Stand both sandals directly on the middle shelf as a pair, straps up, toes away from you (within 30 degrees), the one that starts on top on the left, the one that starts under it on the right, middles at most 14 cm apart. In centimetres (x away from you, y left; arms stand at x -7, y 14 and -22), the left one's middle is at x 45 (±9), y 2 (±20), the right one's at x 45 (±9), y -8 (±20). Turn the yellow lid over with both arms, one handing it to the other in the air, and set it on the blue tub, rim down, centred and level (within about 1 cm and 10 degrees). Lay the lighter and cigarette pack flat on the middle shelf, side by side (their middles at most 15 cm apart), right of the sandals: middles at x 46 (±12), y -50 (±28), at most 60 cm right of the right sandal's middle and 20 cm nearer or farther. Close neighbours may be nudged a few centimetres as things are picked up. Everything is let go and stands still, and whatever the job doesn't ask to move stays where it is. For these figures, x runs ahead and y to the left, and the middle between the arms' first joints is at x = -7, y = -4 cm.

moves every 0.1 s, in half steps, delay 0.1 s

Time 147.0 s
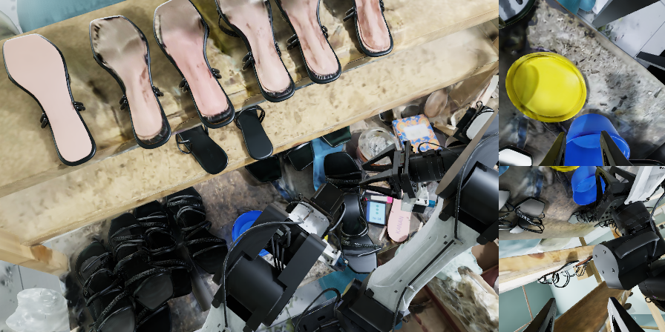C567 R557692322417555505470462412052 L528744296499600501446500416035

R494492492492500506500
R494494492494500506500
R495494494494500505500
R495494494494500505500
R495494494494500505500
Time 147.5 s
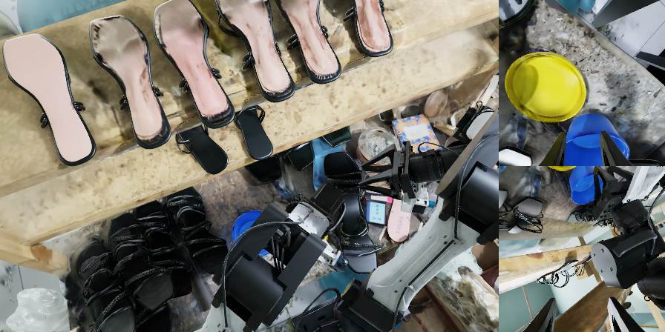C567 R557692322416555505470462413052 L528744296499600500446500416035

R495494494494500505500
R495494494494500505500
R495494494494500505500
R497496495494500505500
R497498497
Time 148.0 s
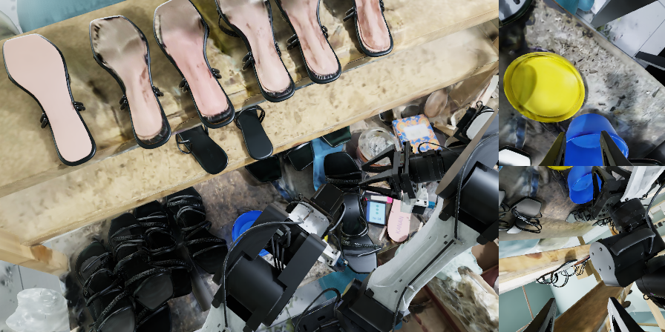C567 R557691321416554504470460413052 L527744296498600500446499416035

hold
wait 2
L503518497500502500500
L504538493
L505562491500504500500
L507580492
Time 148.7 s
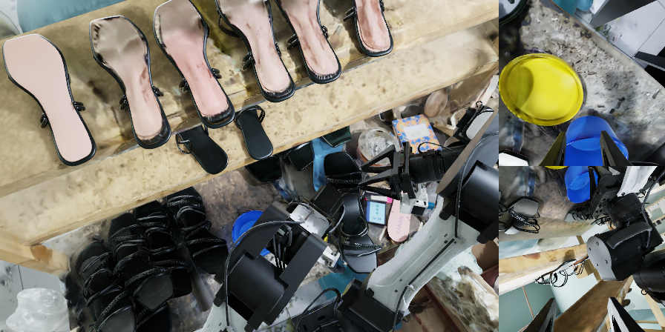C567 R557691321415553503471459414052 L527748294497600499445497417035

L508576500
L514564510506502495500
L517546518508500494500
L519536520508500494500
L516524517506500495500
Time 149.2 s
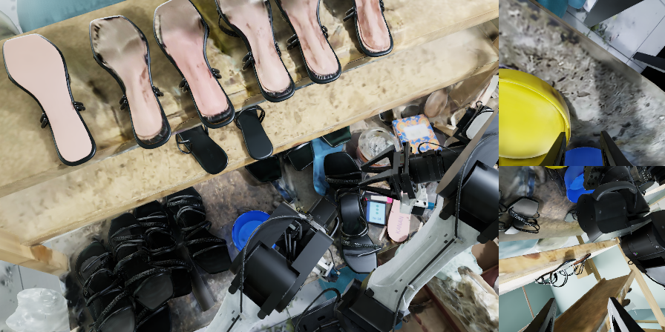C567 R557691321415553503471459414052 L526761292496600497444496417035

L512518514506500495500
L509510511505502497495
L510506509503500497495
L508504509503500497490
L506504506503500497490
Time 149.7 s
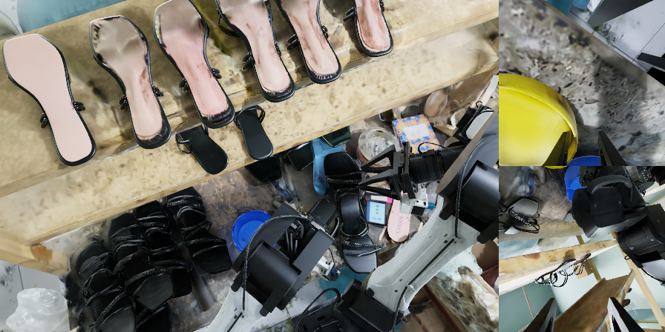C567 R557691321415553503471459414052 L527763293497600498444497417027

L505504506503500499490
L505504506503500499490
L505504504503500499490
L505504504503500499492
L505504504503500499494
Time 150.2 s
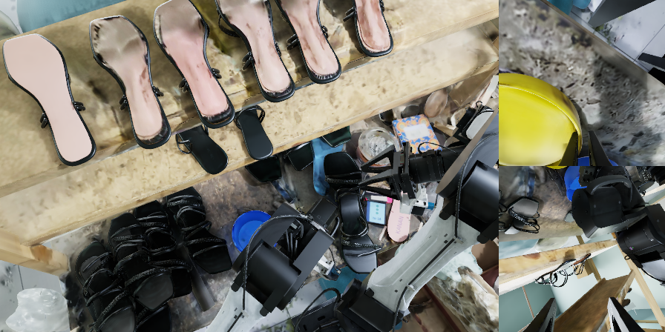C567 R557691321415553503471459414052 L527763293497600499444497417009

L505504504503502499495
L503504505503502499495
L503504505
L503504503
L503504503
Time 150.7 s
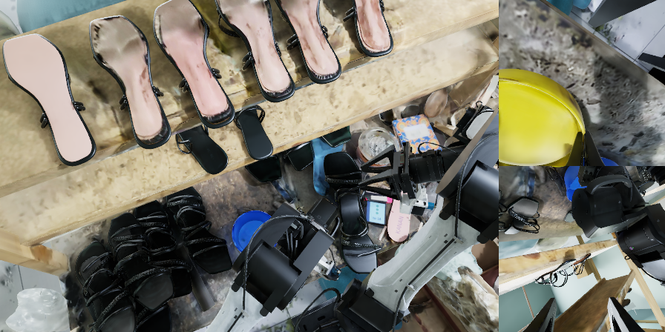C567 R557691321415553503471459414052 L528763294498600499444498417003

L503504503
L506484506503500499505
L508466509503500497500
L505450506
L503432503
L506416508
L512410516
L512430514
L506454508
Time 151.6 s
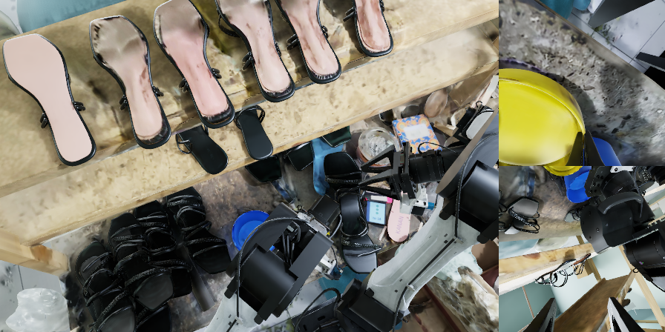C567 R557691321415553503471459414052 L528754294498600500444499417004

L501472503
L500476500
L501476503
L503476505
L503476505
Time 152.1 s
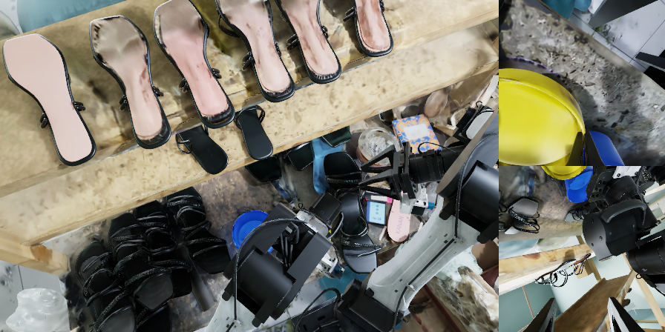C567 R557691321415553503471459414052 L527753293498600499444498417004

L505476506
L505476506
L505476506
L505476506
L505476506
L504476508
L508480509
L505488506
L501496503
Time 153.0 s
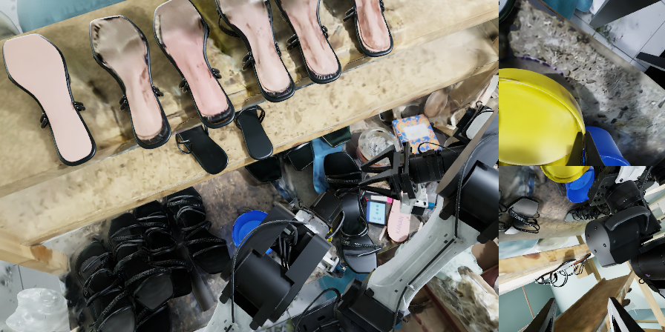C567 R557691321415553503471459414052 L528750294499600500444499417004

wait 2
L496482505506500502500
L493466510510500501500
L485456521525502499500
L481454534538502499500
L478466543548504500500
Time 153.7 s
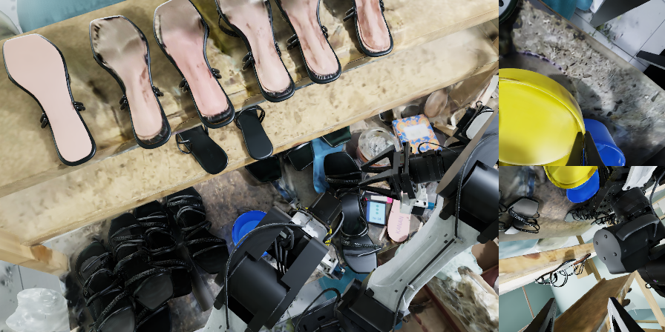C567 R557691321415553503471459414052 L525745293499600505444504417004

L479478554554504500500
L481482561559502497500
L482476564564502497500
L485464569566502495500
L490454572567502494500
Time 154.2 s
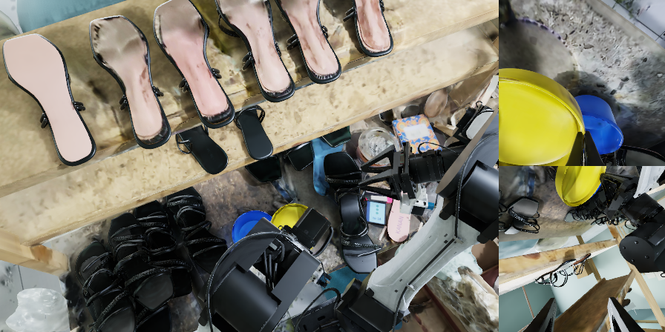C567 R557691321415553503471459414052 L517743295497595530441523423004

L491444575569500492500
L490438572569498492500
R485500502500494500500 L487428569569498492500
R468500503500486500500 L486420567571498493500
R443500503500476500500 L484408566572496491500
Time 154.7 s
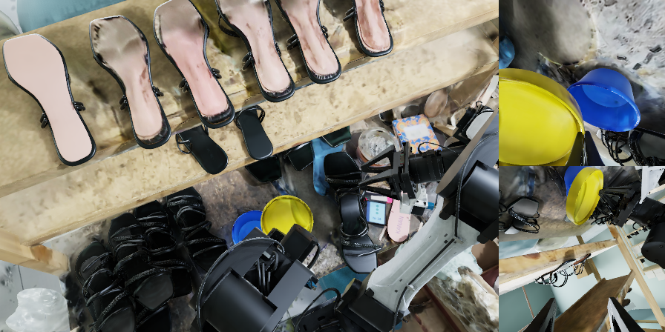C567 R556691321415553502472459413052 L511737299499582558439545435004

R426500502500470500500 L484406564570496490500
R441500501500476500500 L492416558559494491500
R453500498500480500500 L495418555555492492500
R459500496500484500500 L493422550551492491500
R461500496500484500500 L486430540546492493500
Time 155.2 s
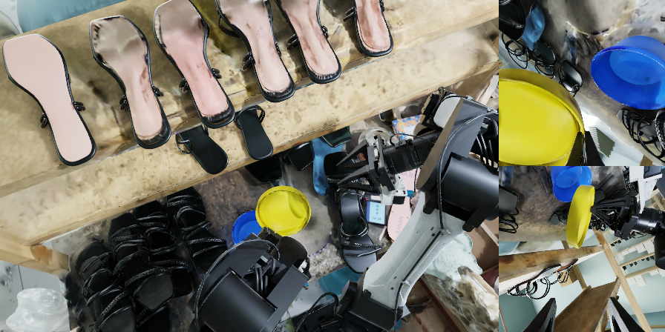C567 R544691321416553488487459410052 L509727304502563577438562451004

R462500494500484500500 L483438535540492493500
R472500496500488500500 L484450531533490494500
R478500495500492500500 L485458529529490494500
R480500496500492500500 L483464522526490496500
R478500495500490500500 L480470519524490497500
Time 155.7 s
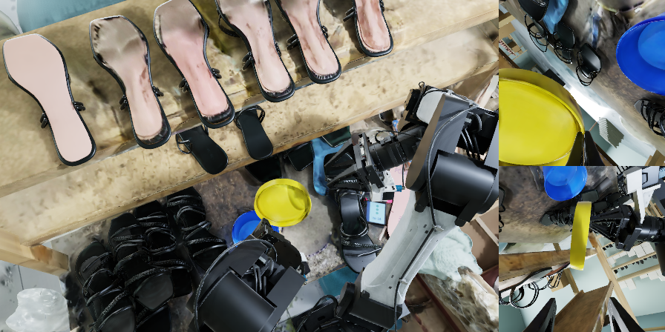C567 R539691321417553481494459409052 L509720307503551586439569461004

R478500495500490500500 L478474516522488496500
R478500495500490500500 L476476516521488498500
R482500497500492500500 L478478516520490498500
R488500498 L481482513518490497500
R494500498 L482486511514490496500
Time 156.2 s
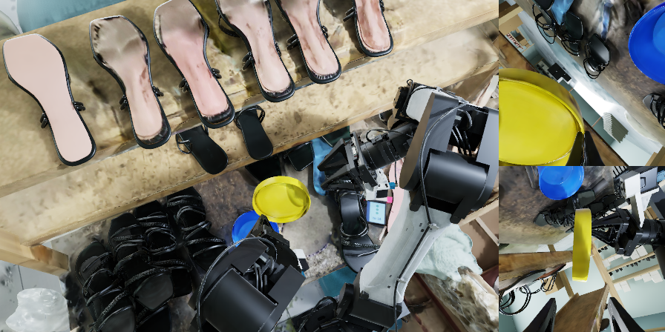C567 R536691320418553477499459409052 L507717308503545589439572465004

L484490510511490497500
L484492510509490497500
L484492510509490497500
L484492510509490497500
L484492510509490497500
L484492510509490497500
L484492510509490497500
L484492510509490497500
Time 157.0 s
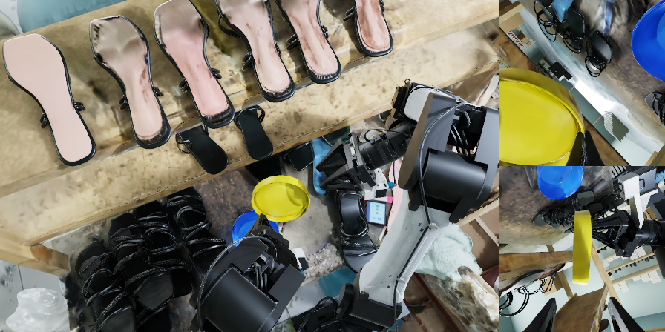C567 R535691320418553476500459409051 L507716308502544590440572466004

L487494509509492497500
L494494506508494496500
L498492506505498497500
L501492504
L501494504
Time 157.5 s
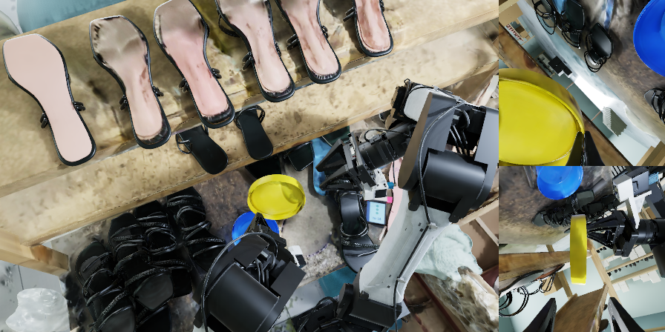C567 R535691320418553476500458409051 L505716309499542591441573466004

L501494503
L503494503
L503494503
L503494503
L503494503
L503494503
L503494503
L503494503
L501494503
L501496503
L501496503
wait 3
R490504499505502497500
R482508497510504495500
R469518492510504495500
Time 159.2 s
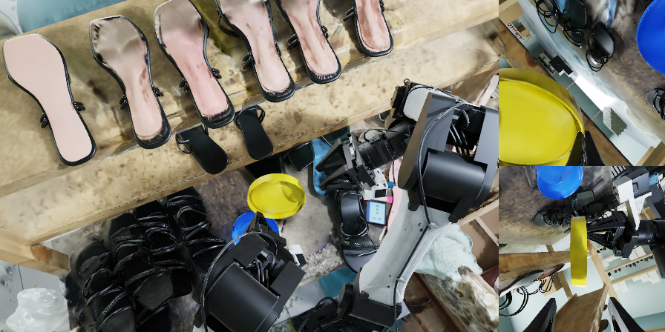C567 R534692319419553475500458409051 L505716309499541591441574466004

R465520498512506495500
R474514511514508496500
R477514514511510497500
R479512514511510499500
R477510512511510499500
